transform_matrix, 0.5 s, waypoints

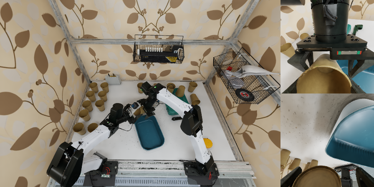R 318 55 128, -15 40 -90, -83 -55 -10, 93. L 305 85 174, 59 -71 -38, -80 -58 -16, 69. Camera -118 63 883, 63 1 -78, 1 -100 0
right matrix: 0.536 -0.831 -0.151 0.318 -0.735 -0.547 0.401 0.055 -0.415 -0.104 -0.904 0.128; gripper: 0.093
left matrix: 0.106 -0.800 0.591 0.305 -0.403 -0.578 -0.710 0.085 0.909 -0.162 -0.384 0.174; gripper: 0.069

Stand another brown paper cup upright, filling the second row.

right matrix: 0.621 -0.784 0.025 0.350 -0.747 -0.582 0.322 -0.016 -0.238 -0.219 -0.946 0.178; gripper: 0.094
left matrix: 0.382 -0.759 0.527 0.261 -0.497 -0.649 -0.575 0.147 0.779 -0.042 -0.626 0.153; gripper: 0.058
